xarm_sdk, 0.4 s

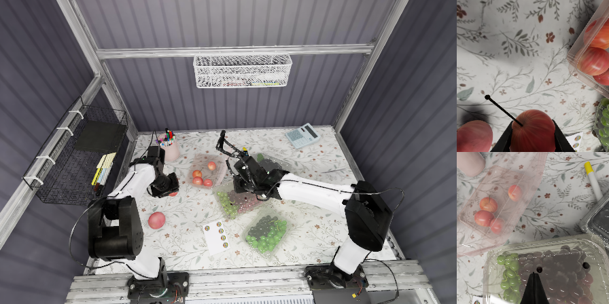R 330 10 138, 58 31 -76, 25 -95 -20, 0. L 319 282 94, 18 -15 -97, 29 -93 20, 35. Camera -127 64 870, 64 -2 -77, -4 -100 -1
right.set_servo_cartesian([329.8, 9.6, 138.2, -165.4, -38.7, 5.7])
right.set_gripper_position(0)
left.set_servo_cartesian([319.1, 282.4, 93.9, 168.2, -7.2, 19.0])
left.set_gripper_position(319)

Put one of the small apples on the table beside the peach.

right.set_servo_cartesian([329.7, 9.5, 138.3, -165.4, -38.6, 5.8])
right.set_gripper_position(1)
left.set_servo_cartesian([296.7, 286.3, 66.9, 165.5, -9.7, -4.9])
left.set_gripper_position(292)
